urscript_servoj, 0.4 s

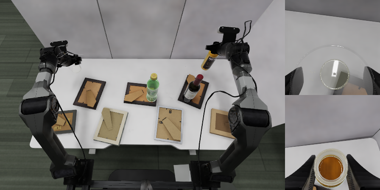R joints -3 117 -109 -6 43 5, 566 -362 262, 73 -8 -68, -10 -99 1, 35. L joints 10 119 -105 -1 50 2, 529 407 166, 47 9 -88, 19 -98 0, 75. Camera 3 -5 848, 44 2 -90, 3 -100 -1
servoj([-0.0590, 2.0341, -1.9104, -0.1096, 0.7541, 0.0957]) # right
rq_move(164) # right
servoj([0.1717, 2.0826, -1.8404, -0.0204, 0.8646, 0.0318]) # left
rq_move(59) # left

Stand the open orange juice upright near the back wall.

servoj([-0.0372, 2.3204, -2.3958, -0.0768, 0.9791, 0.0567]) # right
rq_move(172) # right
servoj([0.1319, 2.3450, -2.2577, -0.0089, 1.0333, 0.0176]) # left
rq_move(68) # left
